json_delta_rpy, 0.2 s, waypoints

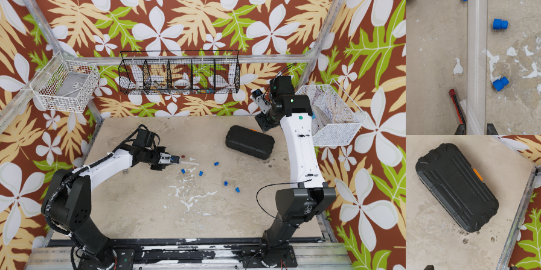R 407 -313 323, 57 -6 -82, 37 -88 31, 53. L 367 77 111, 29 -60 -75, -87 15 -46, 13. Camera -124 -64 874, 65 0 -76, -2 -100 -1

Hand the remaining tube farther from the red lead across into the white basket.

{"right": {"position": {"x": -19.6, "y": 38.0, "z": -5.1}, "rotation": {"roll": 6.4, "pitch": 2.1, "yaw": 5.9}, "grip": 0.58}, "left": {"position": {"x": 14.0, "y": -26.9, "z": 45.8}, "rotation": {"roll": -3.7, "pitch": -12.0, "yaw": -4.8}, "grip": 0.00}}
